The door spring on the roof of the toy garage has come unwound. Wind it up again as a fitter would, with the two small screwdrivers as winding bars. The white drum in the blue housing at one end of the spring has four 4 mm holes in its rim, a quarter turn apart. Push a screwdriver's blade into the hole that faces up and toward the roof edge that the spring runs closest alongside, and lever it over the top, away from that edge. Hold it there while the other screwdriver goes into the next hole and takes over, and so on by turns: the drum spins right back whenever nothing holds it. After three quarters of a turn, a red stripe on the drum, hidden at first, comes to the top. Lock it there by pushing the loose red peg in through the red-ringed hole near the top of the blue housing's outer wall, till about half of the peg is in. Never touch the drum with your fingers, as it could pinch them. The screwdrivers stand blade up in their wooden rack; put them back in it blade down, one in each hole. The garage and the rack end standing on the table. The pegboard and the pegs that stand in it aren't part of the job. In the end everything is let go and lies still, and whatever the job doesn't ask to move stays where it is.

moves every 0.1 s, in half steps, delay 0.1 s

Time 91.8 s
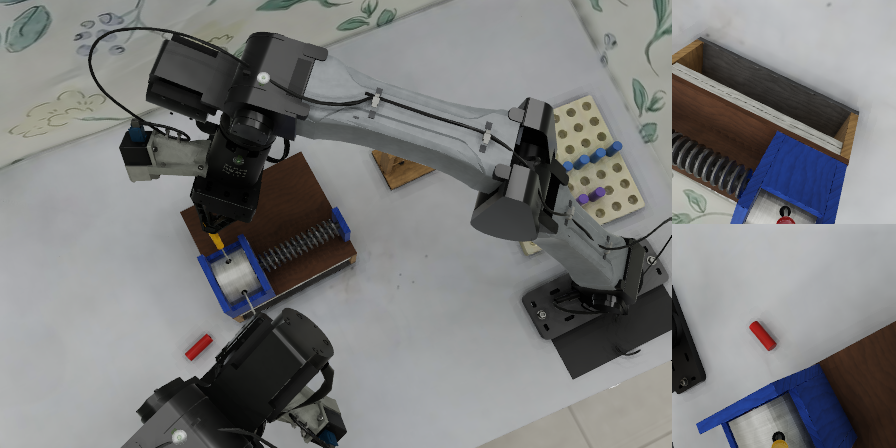C576 R465680294464580452504552585006 L480684263505590543433535434006

L499508508
L498504506
hold
hold
hold
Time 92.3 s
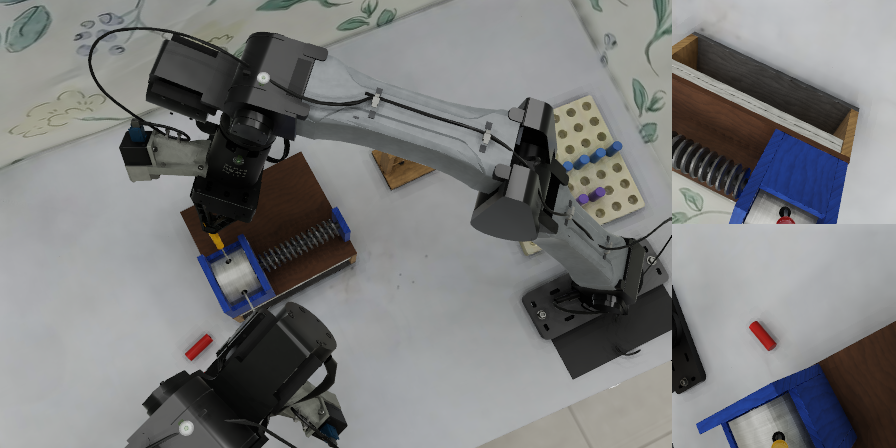C576 R465680294464580452504552585006 L480685264502590543433533434006

hold
L498502504
L495504507499502497495
L492506510497504497495
L489506511498506495495
L490504509496508494495
L491500507494508493495
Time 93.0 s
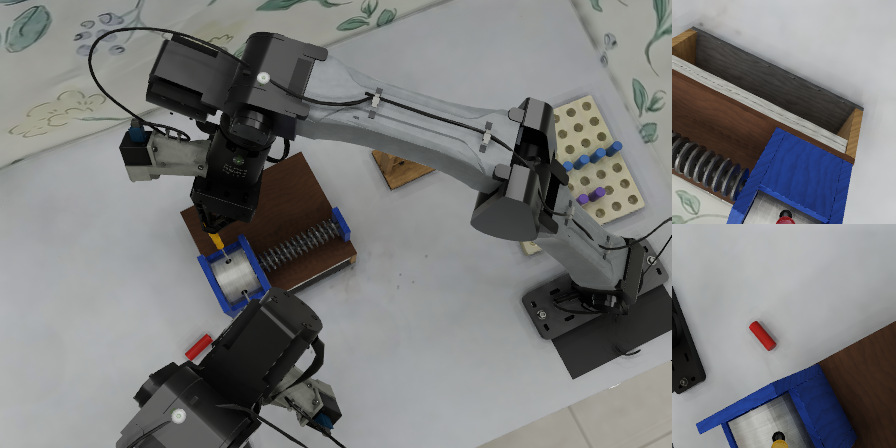C576 R465680294464580452504552585006 L478687266504591542434534433006

L494494504491508490495
L495494507489504491495
L497492507489504491495
L497488507489502491495
L500490506492502494495
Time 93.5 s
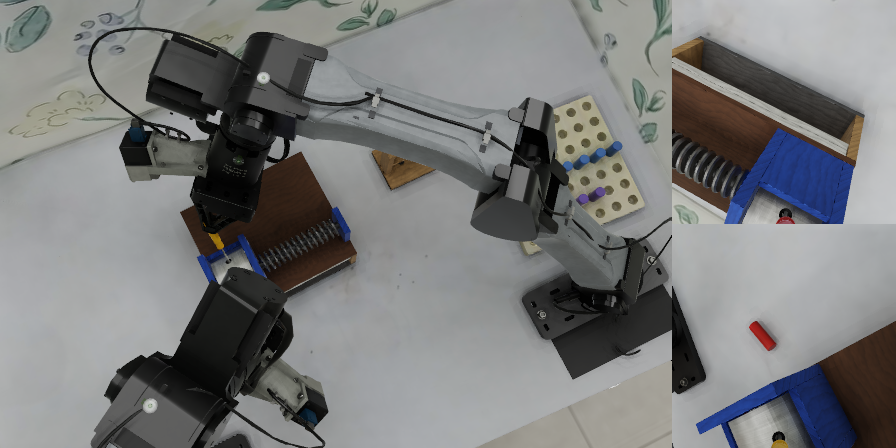C576 R465680294464580452504552585006 L477685267514593535435535433006

L500492504
R499494502 L500494504
R498488506 L498494504
R495480511499502502494 L498494504
R493470512 L498494504
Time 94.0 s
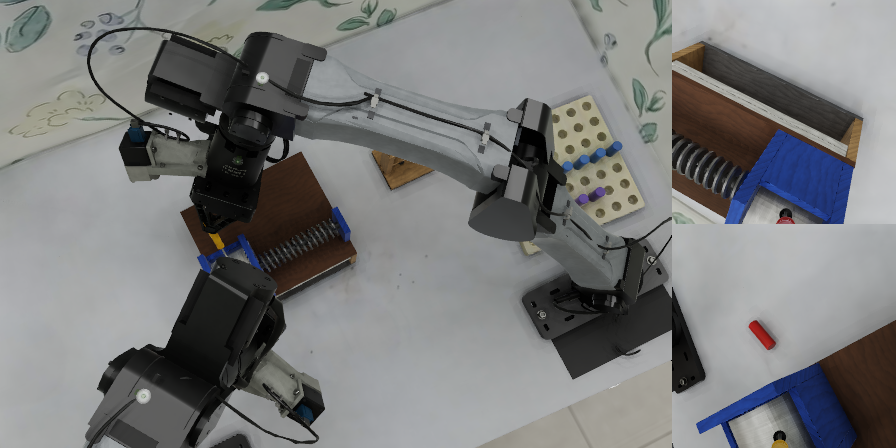C576 R465680294465581453505552585006 L477685267515593534435535432006

R493462517499504508494 L498496504
R492454520499504513494 L499496502
R493452521500504515494
R493448523499506517494
R495446524499506519494
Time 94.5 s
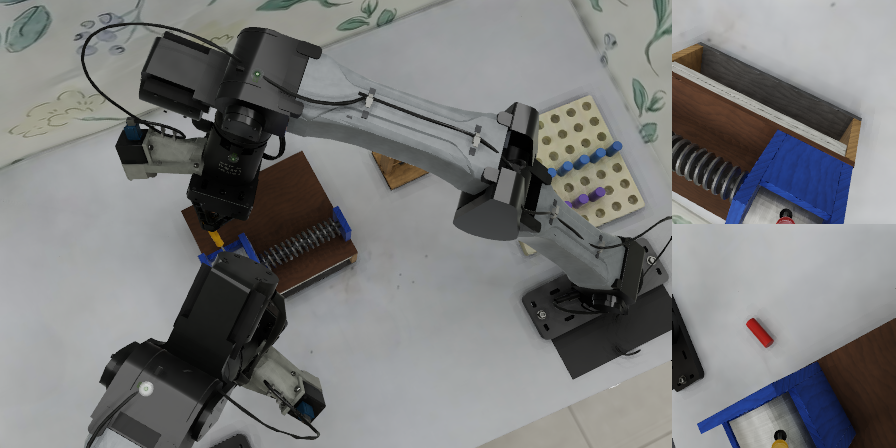C576 R465679295466582453506551586006 L477685268514593532435534432006

R496444524497506518494
R497438527499508519494
R497434529500508522494
R497432529500508522494
R497432529502508520494
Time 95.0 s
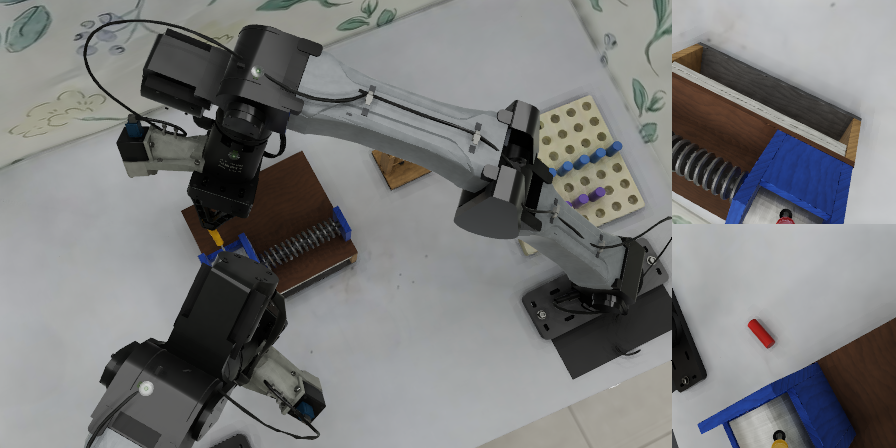C576 R465679295465581452506553584006 L477685268514593532435534432006

R497432527502508520494
R496432526502508520494
R496432526502506520494
R496432526504506521494
R496432526504506521494
R499442519503504519494
R499452513503504514494
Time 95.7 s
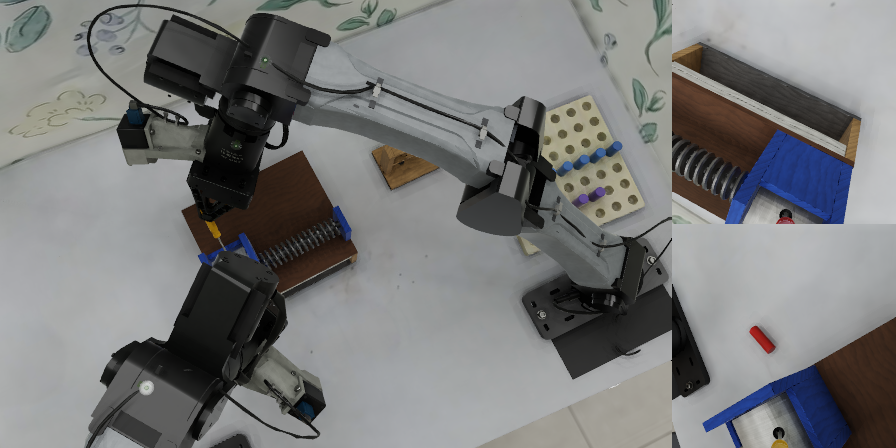C576 R465676298462580453507553585006 L477685268514594532435533432006

R499466502500500511494
R494480474493494506494
R493490465491492505494
R493498465490492502494
R498506469490492498494
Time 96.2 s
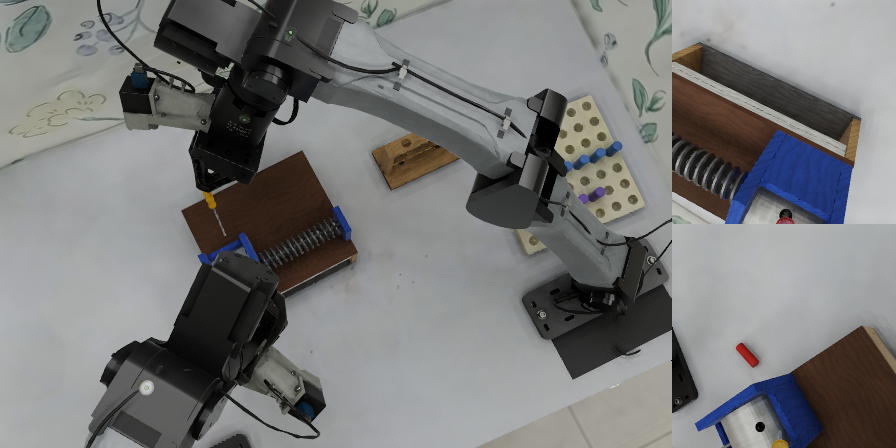C576 R464670303454579459506549587006 L477685268514594532435533432006

R502508479493496497494
R501508492495498496494
R501510498
R500508500
R497508503
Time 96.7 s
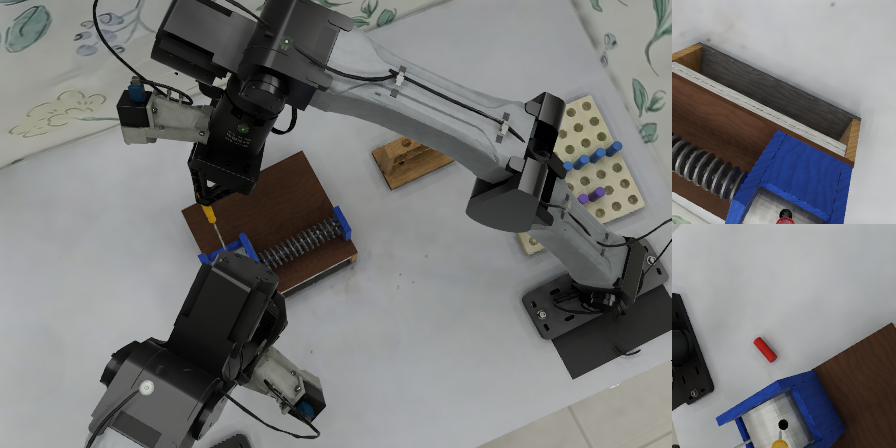C576 R465670300456578455505552585006 L477685268514594532435533432006

R497508503
R497508503
R497508503
R497510503
R497510503
R497510501
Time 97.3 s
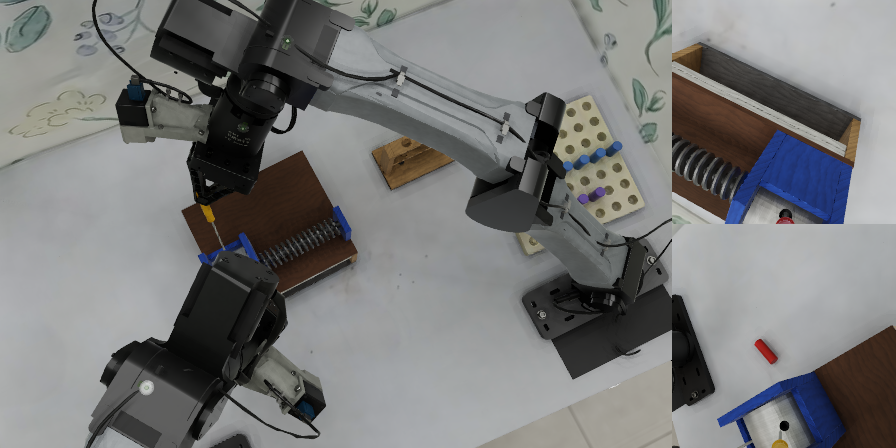C576 R465670300456578455505552585006 L477685268514594532435533432006

R499510502
R500506500
R502504501
R502504501
R500504500
R502504501
R502504501
R502504501
hold
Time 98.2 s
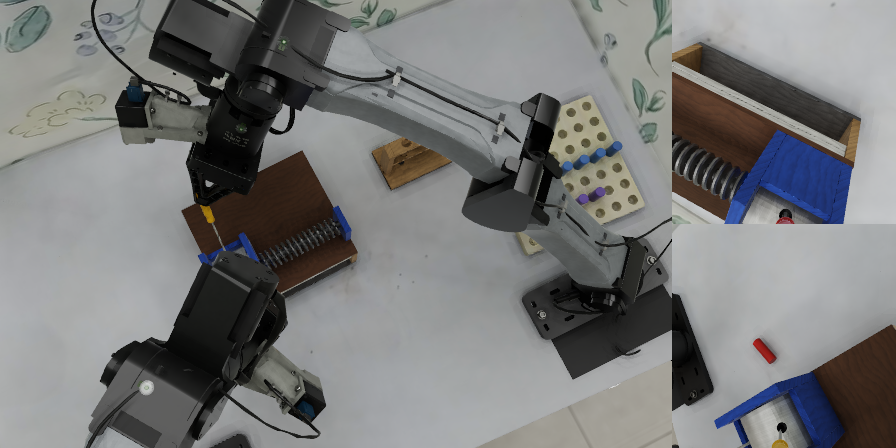C576 R464671300457578455505552585006 L477685268514594532435533432006

hold
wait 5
R495496507503500503494 L499500502501498498495
R491494511506498507494 L499498502500496496495
R500482515517490516494 L498496504498492490495
R508468516529484525494 L498494504497490486495
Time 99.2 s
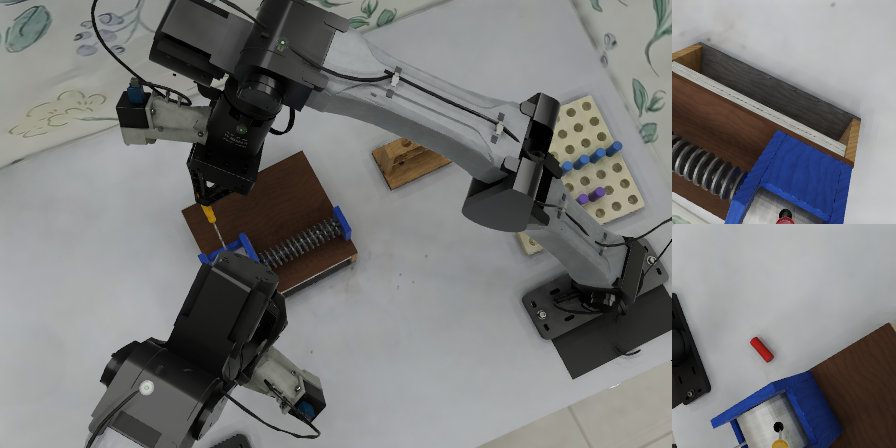C576 R463672301455578456503550586006 L477685268515593532435534432006

R543446511543472527494 L498492506495486481495
R570408508554462531494 L497490507494484478495
R583366508564454539494 L496488509491480475495
R589354511567450541494 L496486509490476472495
R587388504567454536494 L495484511489474469495
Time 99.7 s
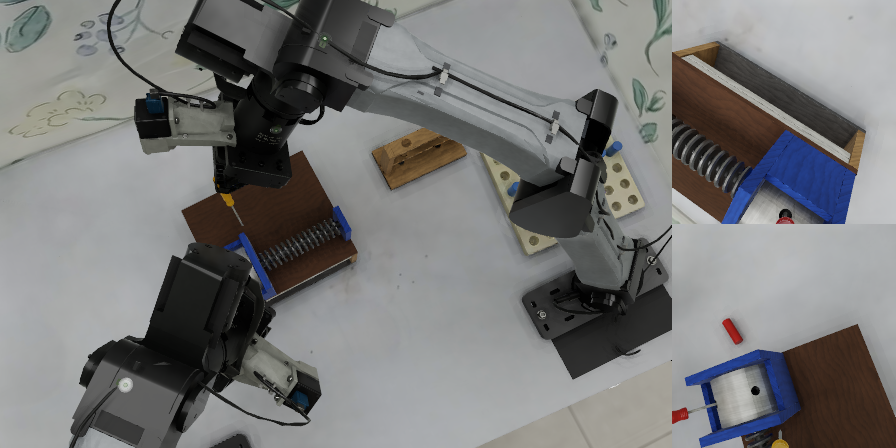C576 R474660302452582469477523595006 L477684269524592531447539425006

R583422498565462536494 L496484514487472469495
R578456485565466531494 L496482514486472470495
R572472472565470527494 L496482516486470470495
R555480471557476524494 L496482516486470470495
R543482479549482523494 L496482516486470470495
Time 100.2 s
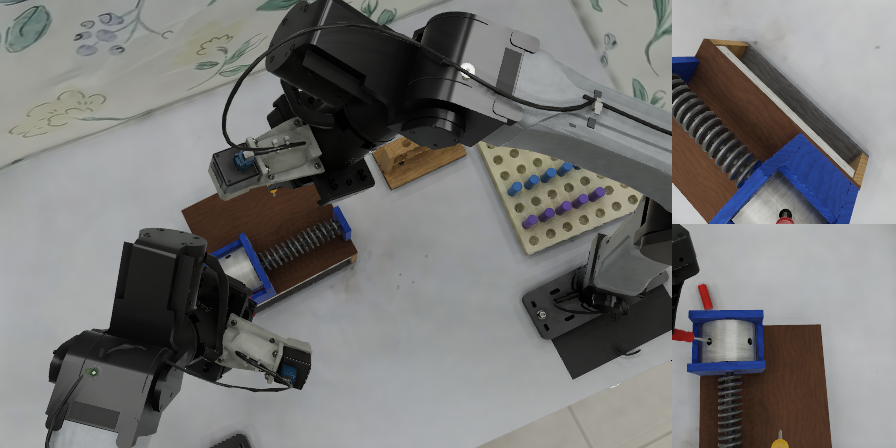C576 R487652297439578488455478587006 L476682271536589530468541415006

R531484493536490517494 L496482516484468472495
R527488498527494513494 L495482517484468472495
R519486501518498509494 L495482517483466473495
R514484502510498506494 L493484517483466473495
R510480502507500505494 L492484518482466475495
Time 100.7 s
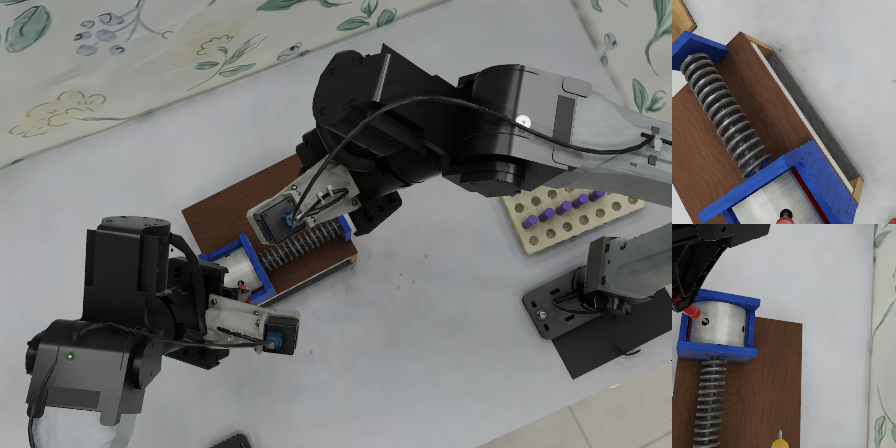C576 R491653296434575497453462580006 L475680273544585529492536407006

R508480501504500506494 L492484518482466475495
R509478499504500506494 L492484520479468476495
R509478499504500506494 L492486520478468476495
R507482499 L489486521478468476495
R505486498 L489486521477468477495
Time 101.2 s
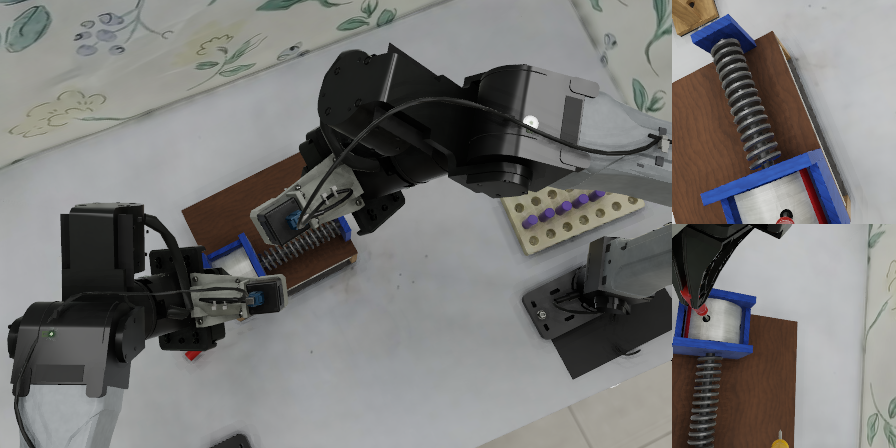C576 R492651296433574498454460579006 L474679276550582528514524404006

R501494498 L488488523474468479495
L488488523473468480495
L488490523473468480495
L488490523475468481495
L486492522473468482495
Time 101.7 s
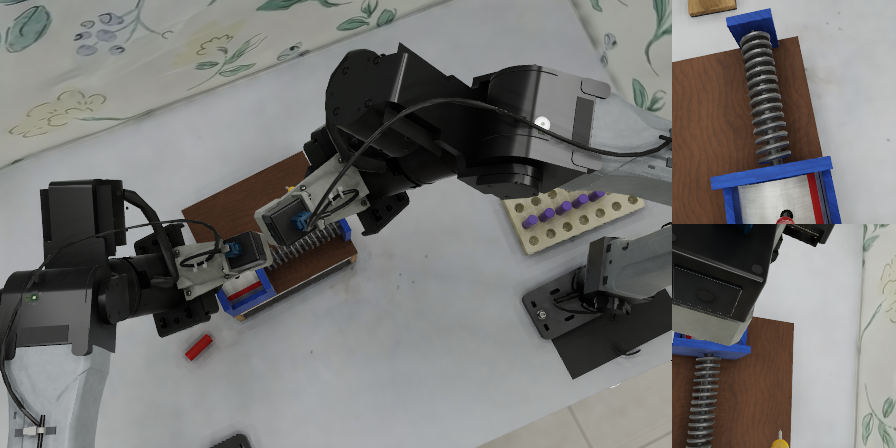C576 R492650296433574498454459579006 L472678280554580525532508406006

L486494522472468484495
L486494524471468486495
L486496524471468486495
L484496524471466486495
L485498522470466488495
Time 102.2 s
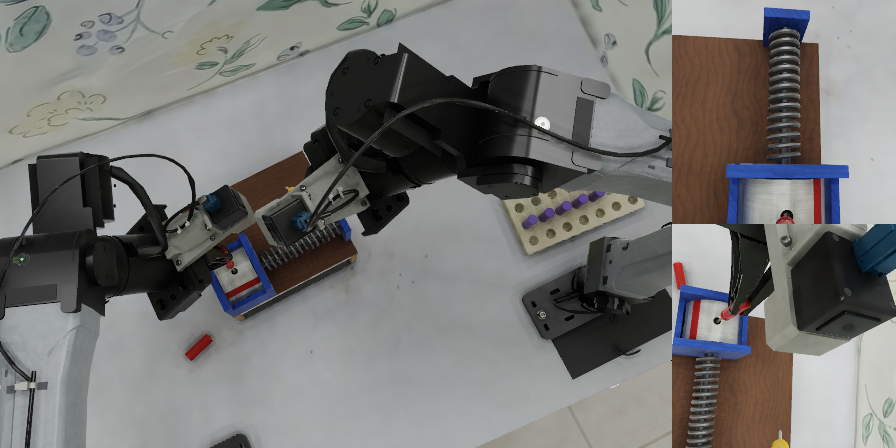C576 R492650296433574498454459579006 L470678284556580521550486415006

L486498522470468490495
L486500524470468490495
L485502522469468491495
L485502522469468491495
R496506488503498499494 L485504522468470493495
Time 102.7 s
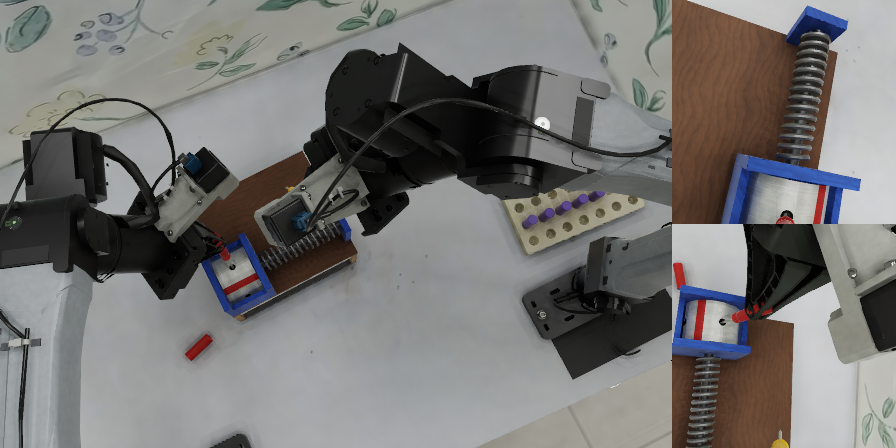C576 R492650296433574498454459579006 L469678287557581516562470428006

R494514478507494499494 L485506520468470493495
R488532452516490498494 L487508521467470495495
R486552434523488497494 L488510519467472497495
R485572410535484495494 L489510517468474498495
R486576403544484499494 L489510517470476499495
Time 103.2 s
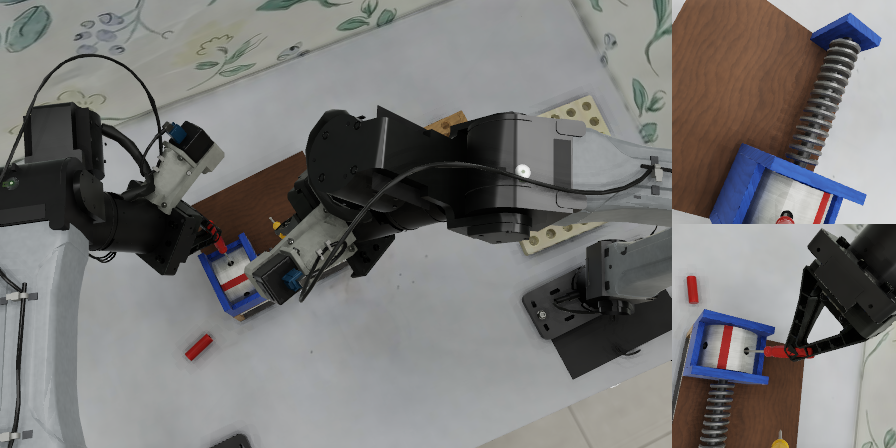C576 R487656282431572498446451568006 L467680291556582509573455449006

R488578404549486501494 L490510513475478498495
R489582411551488502494 L491510511477482497495
R492582432551494502494 L492508510481486499495
R492588447553498498494 L492508508484488498495
R491584485544504494494 L495506507487490499495
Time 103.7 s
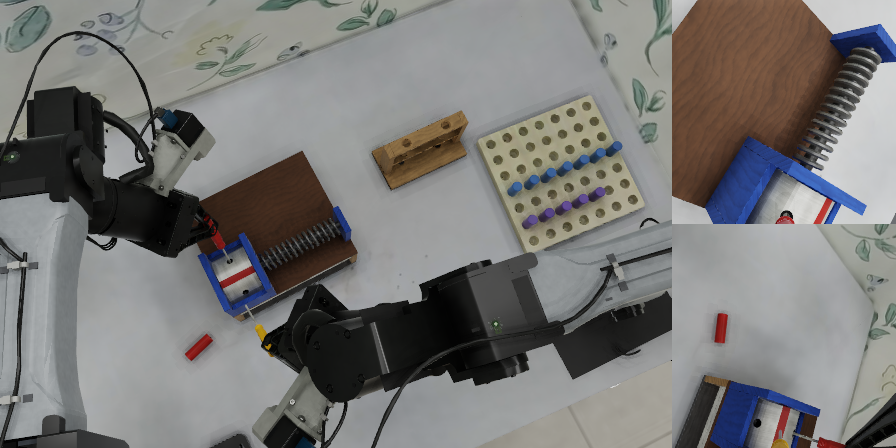C576 R484666259426567505442432545006 L466681292556583504577450461006

R488572514535506495494 L496506505488492497495
R487556538524508495494 L496506505488494497495
R488550538516506494494 L496506505490496498495
R493544532510504491494 L496506505492496499495
R497540527508504490494 L497504503494498498495
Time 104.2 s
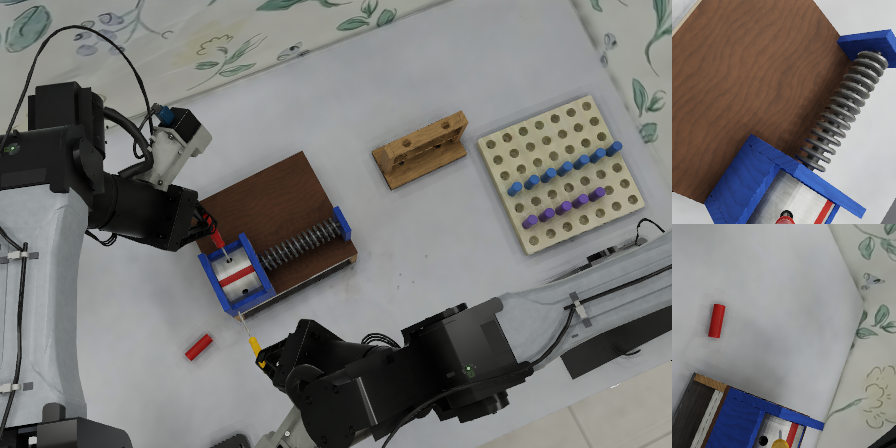C576 R482673258425564514443425533006 L466681293555583502579448467006

R500536522506504492494 L497504503494498498495
R499534517506504492494 L498504504494498498495
R499534517506504492494 L497504503
R499532517506504492494 L497504501
R500528515503504493494
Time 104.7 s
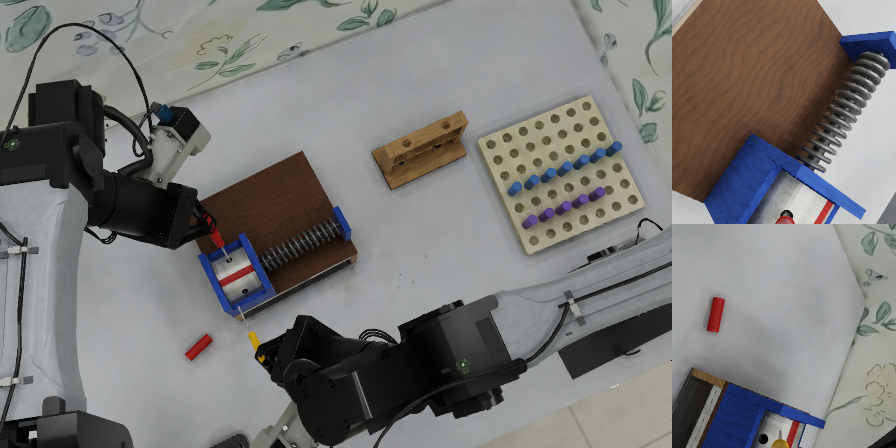C576 R481675259425565515442425532006 L466681293556583501579447469006

R500518511502504494494
R502508505
hold
hold
hold
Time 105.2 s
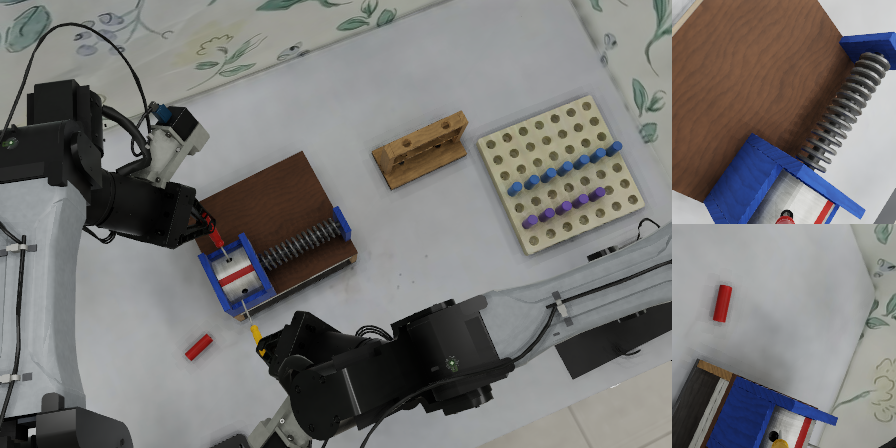C576 R481678260427566517441426532006 L466682293556583501579447469006

hold
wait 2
R501502503
R502504505501502498494
R503506508
R502506510502502496494
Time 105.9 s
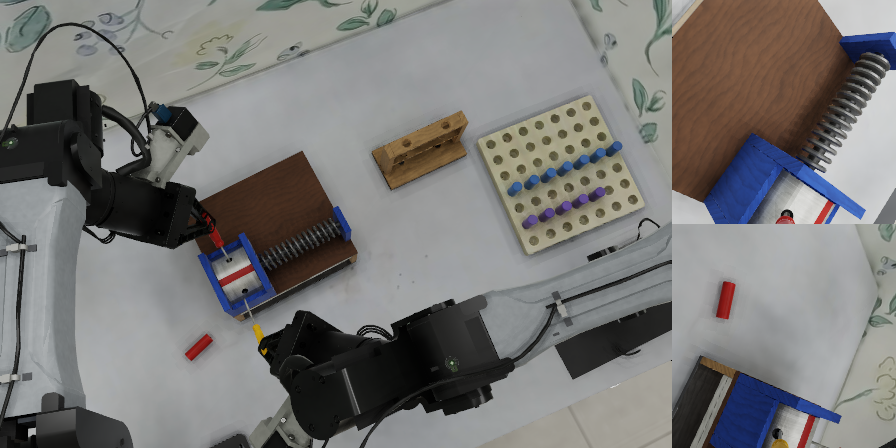C576 R482678261428567518440427532006 L465682293556583501579447469006

R501506507
R500504504
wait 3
R498504506502500501494
R495506507
R494508508504500500494
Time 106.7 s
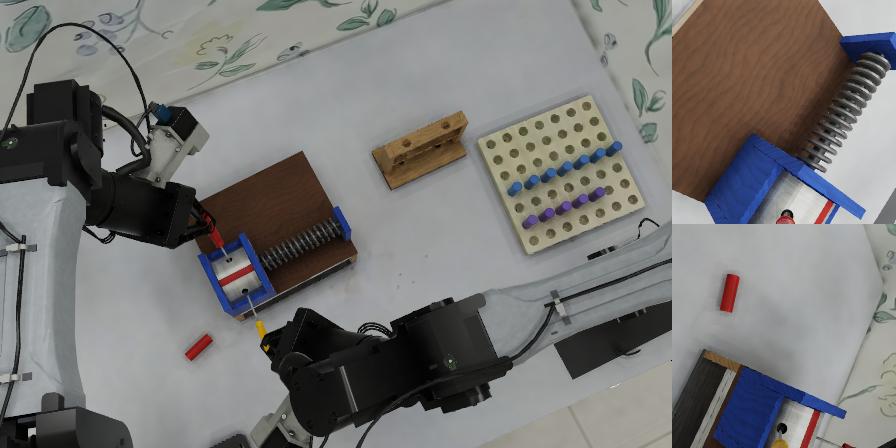C576 R482679262429568519439428532006 L465682293556583501579447470006

R492508508
R493504506
R497502503
hold
hold
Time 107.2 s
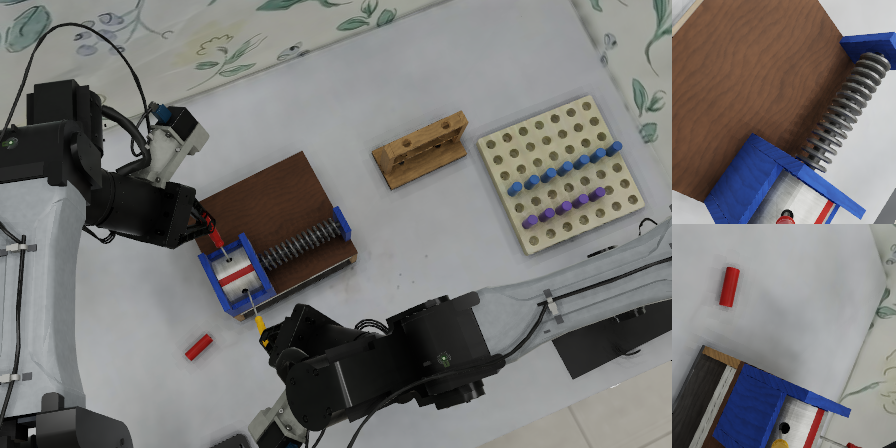C576 R482681263430568520439428532006 L465682293556583501579447470006

R496498498
R496498498
hold
hold
hold
hold
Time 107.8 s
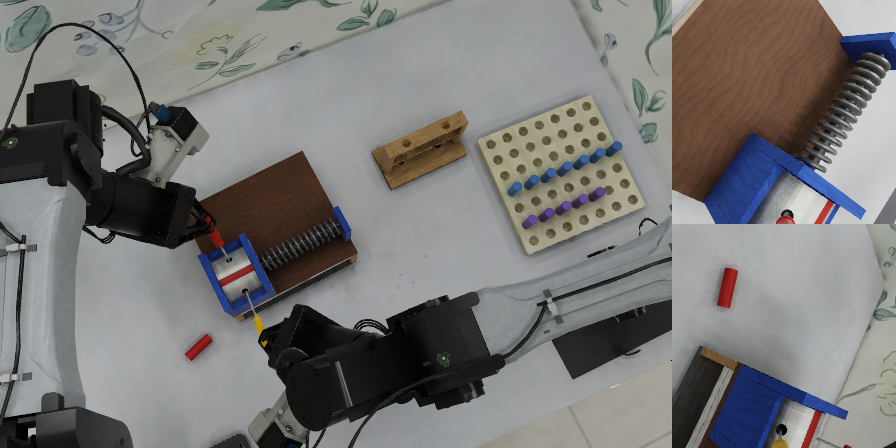C576 R482681263429568520439427531006 L465682293556583501579447470006

R498500506498500499494
R496502509494500498494
R494502510492500499494
R494504510490498498494
R494502508492500499494
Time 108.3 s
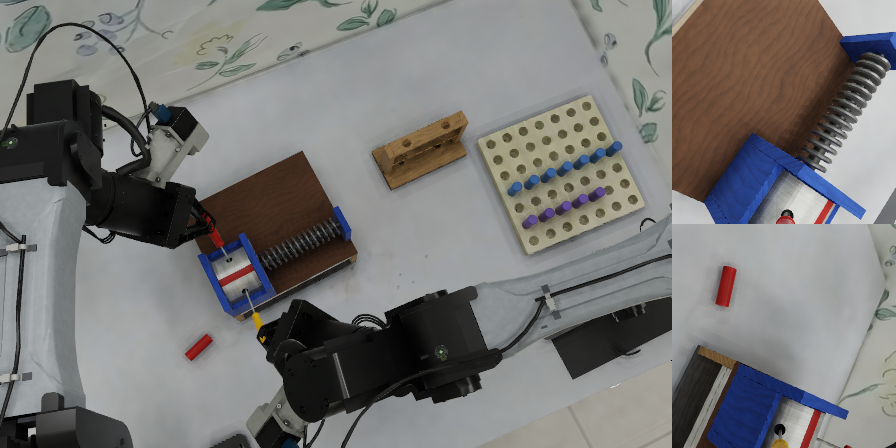C576 R481681264430568519439428532006 L465682293556583501579447470006

R498502506
hold
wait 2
R498504506500500500494
R496510509502498501494
R494516515506498500494
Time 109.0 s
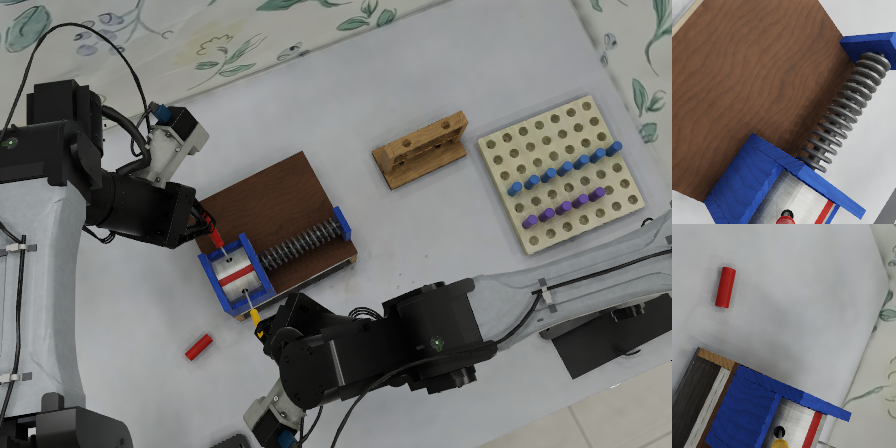C576 R480681265430569518439429534006 L465682293556583501579447470006

R494518515506496500494
R495510513501498498494
R495504511495498496494
R495496507489500495494
R495492507484500496494
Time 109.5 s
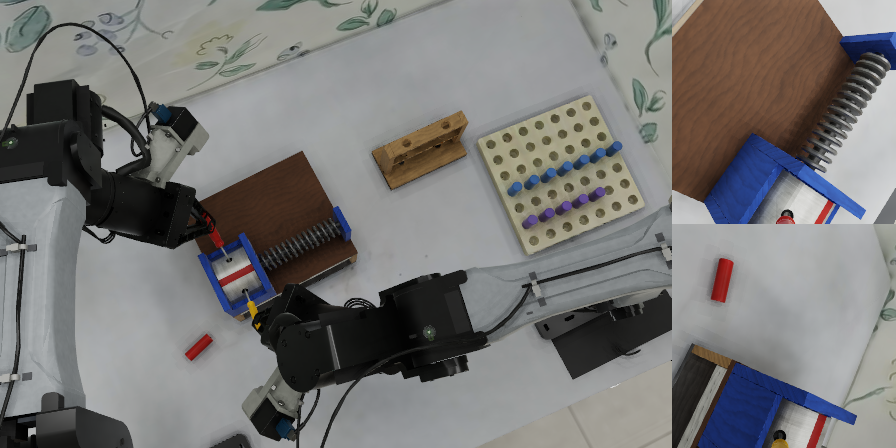C576 R479684268430569517438429533006 L465682293556583501579447470006

R495492507486502496494
R494494504490502498495
R496496505494504500494
R496496505494504500494
R496496505494504500494 L500500500500500500533
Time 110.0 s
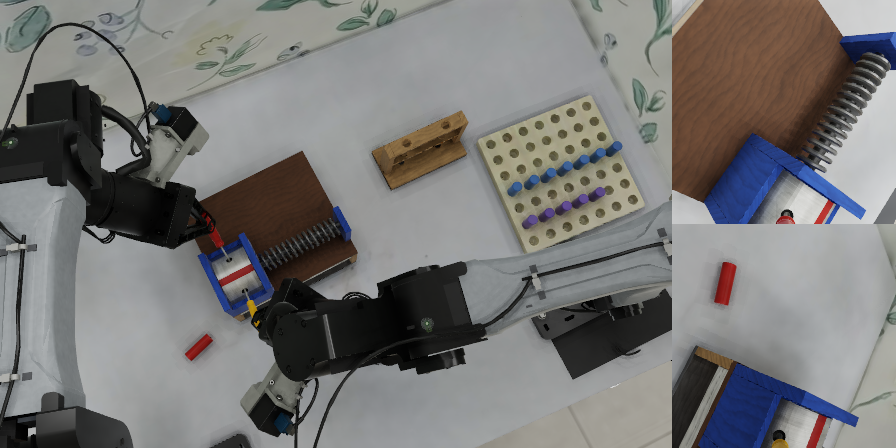C576 R479683268430570514437430534006 L465682293556583501579447470006

R496496505494504500494 L502500501500500500533
R496496505496504500494 L502496505503500499521
R497498503 L503486508508500497500
L505484509508500497500
L505484509508500497500
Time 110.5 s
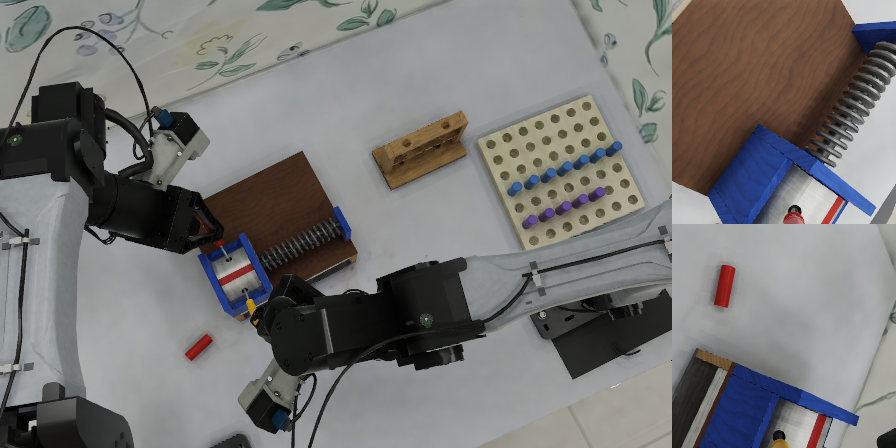C576 R479683268431571513437432537006 L465684292555584497580447472038

L506484507508500497500
L504484506508500497500
L499476508507500499500
L494470510507500499500
L491468511506500500500
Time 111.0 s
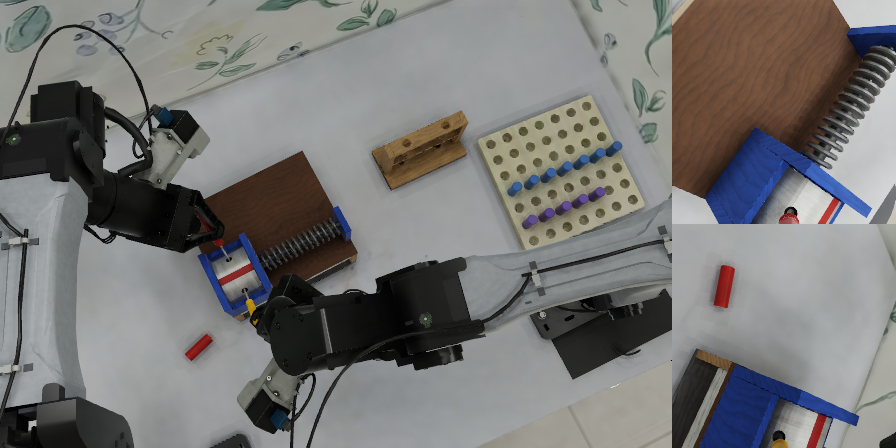C576 R479683268431571513437432538006 L465682293556583499579447470038

L490478509
L487486510
L485488509
L485488511
L485492511
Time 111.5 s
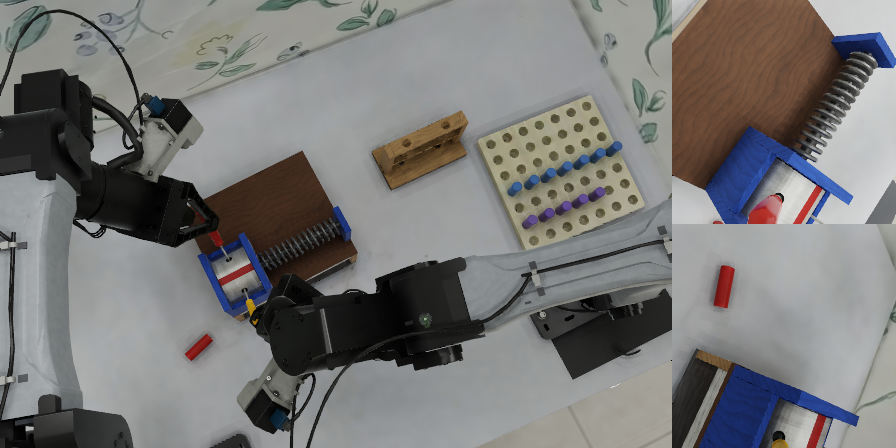C576 R479683268431571513437432538006 L464677294556583501579447469038

L487500510
L490504509
L491506507
L491506505
L491506505
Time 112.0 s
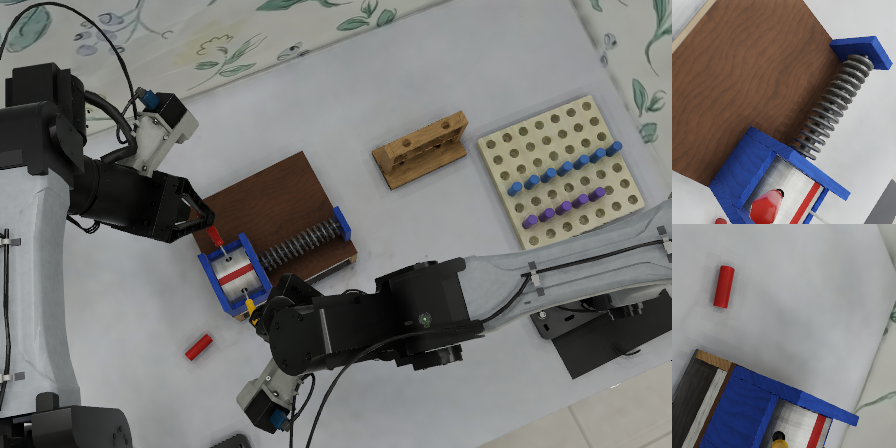C576 R479683268431571513437432538006 L463676295556583501579448468038

L493506506
L493506506
L497504503
hold
hold
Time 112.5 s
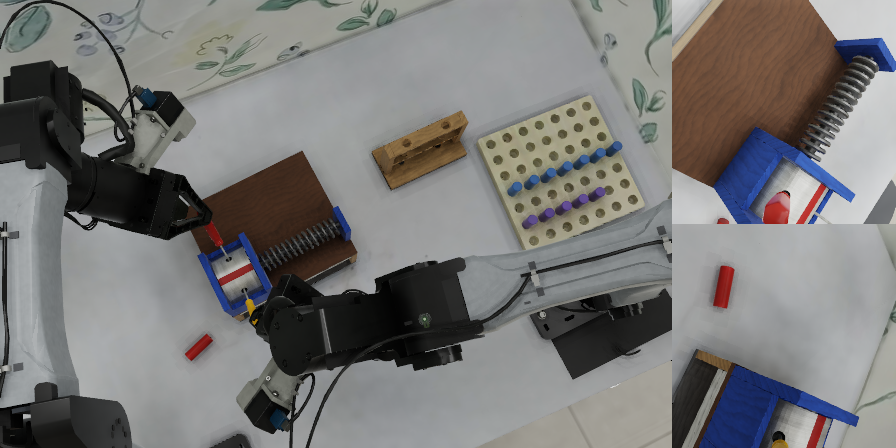C576 R479683268431571513437432538006 L463676295556583501579447470038

hold
L491496501507502499500
L482494501513504499500
L471510475525508497500
L470528447535514495500
L467552408540522497500
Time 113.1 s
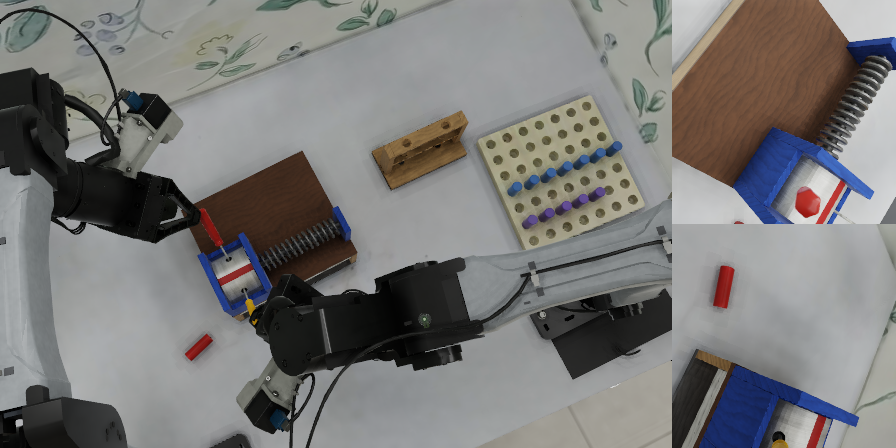C576 R479683268431571513437432538006 L458679294556582505579448466038

L468566389545528501500
R499498502496500498494 L474580381544532503500
R498496504493500497494 L476588380544532503500
R495492507487500495495 L483590385545530506496
R494490508482500492495 L489590390549528507500
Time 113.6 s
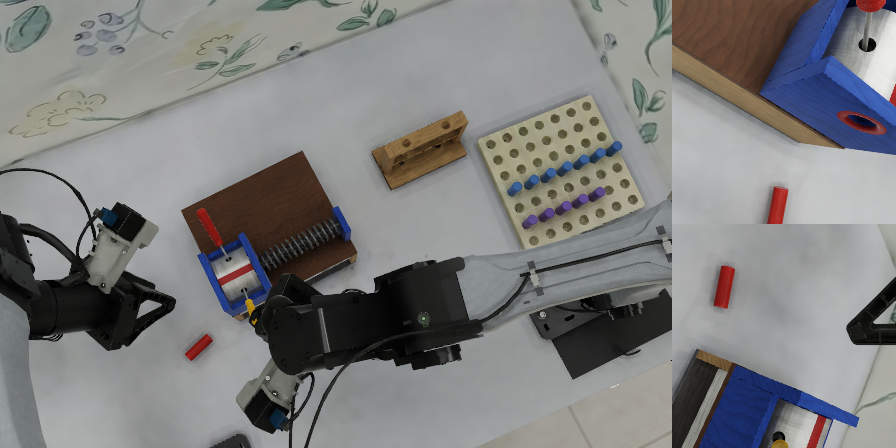C576 R478683269431572512436433538006 L449695271558579519574458448038

R494490508482502492495 L496578410547526511500
R494492508483502495495 L501568429546526515500
R496494505488504497494 L508552456538524513500
R497496503492504499494 L514540471528520511500
R497498503494502500494 L514524486518514508500
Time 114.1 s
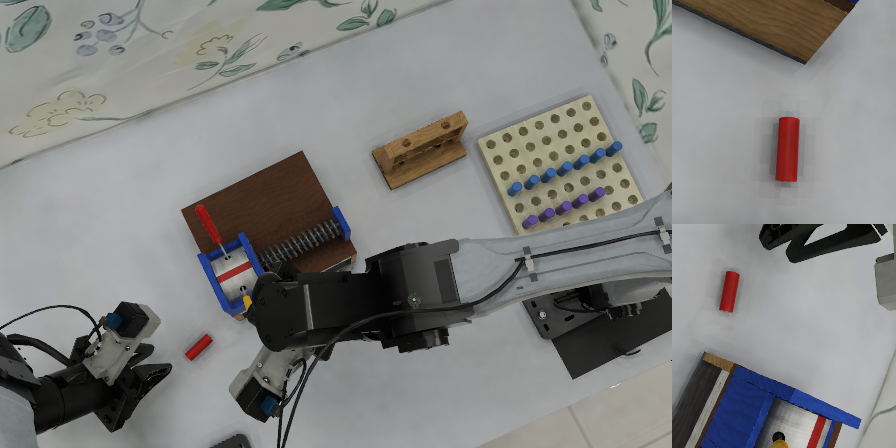C576 R478681270434575507434438542006 L446711255556577532571477433035

R499498502494502500495 L514512493512508503500
L513504495508504501500
L513504495
L513504495
L512506496
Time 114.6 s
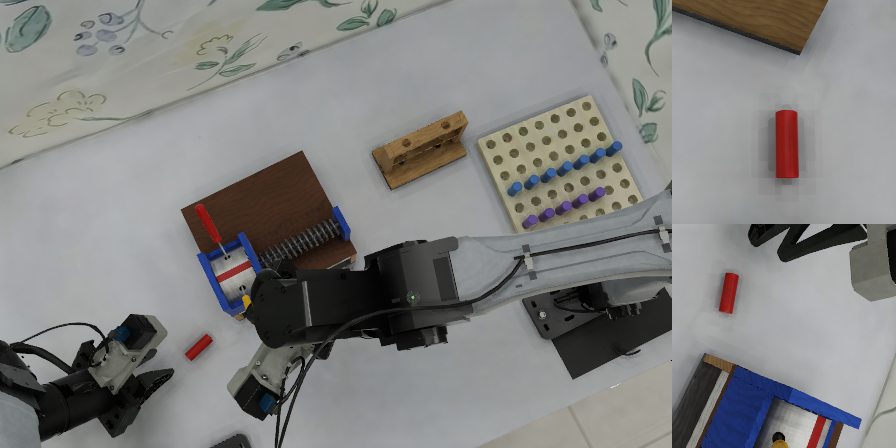C576 R477681270434575506434439544006 L447712254555576534568483428035

L510502498
L507502499
hold
hold
hold
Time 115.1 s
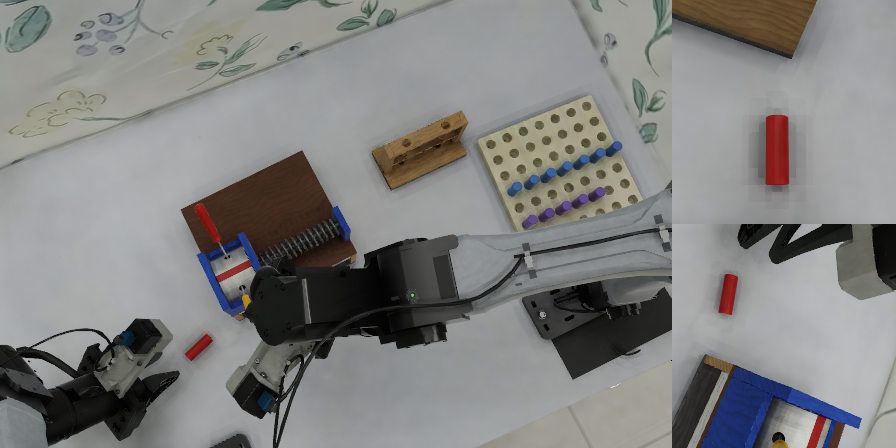C576 R477681270434575505434439545006 L448713254555576535568484428035

hold
L505508504
L509518510
L516524513
L522526514496498494500
L519516506492496492500
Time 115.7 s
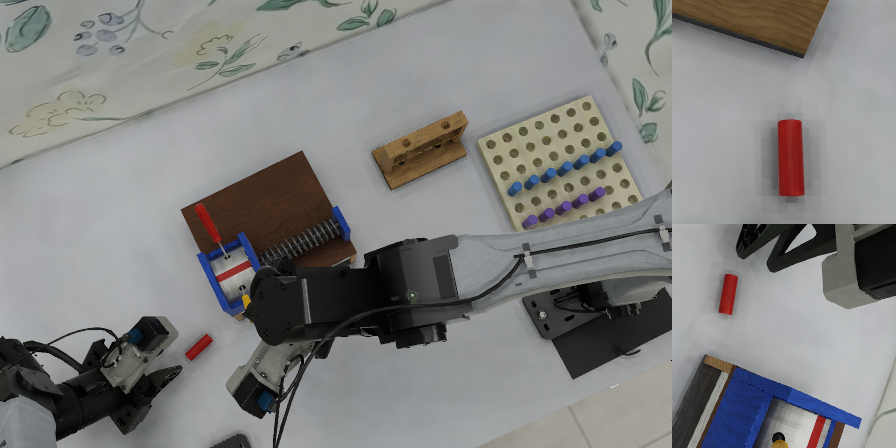C576 R477681270434575505434439545006 L448717257553576537567489427035

L518514503490494492500
L517516505492496492500
L514514502494496493500
L514514502492496492500
L514514504493496495500
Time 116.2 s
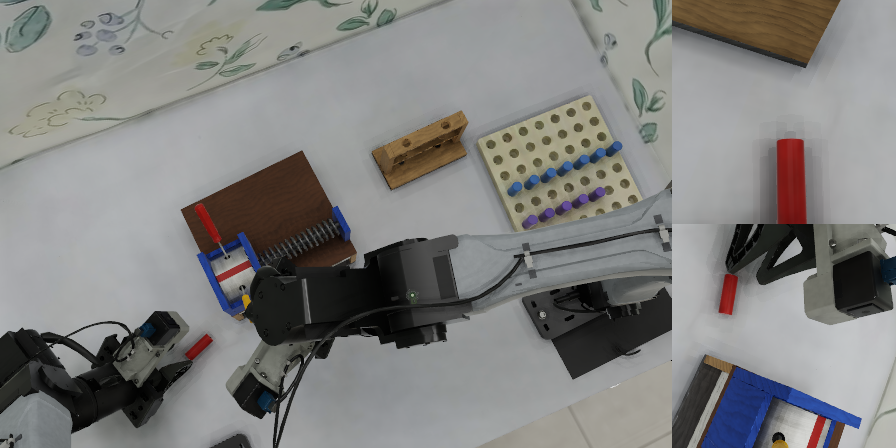C576 R477681270434575505434440545006 L451719258553576537568487428035

L516516502493498495500
L517516501492498492500
L516514502492496492500
L514512502492496492500
L512508498492496494500
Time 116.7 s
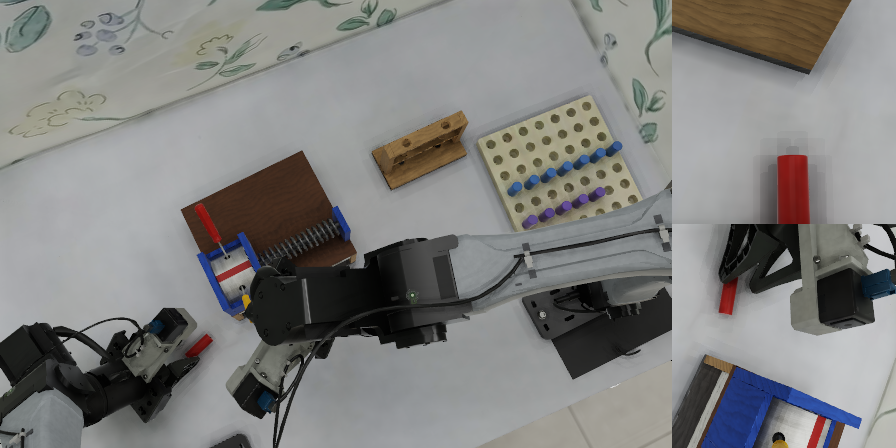C576 R477681270434575505434440545006 L453722259554576537568487428035

L510506498493498495500
L507504499493498495500
L505504498495498496500
L505504498495498496500
L505504498
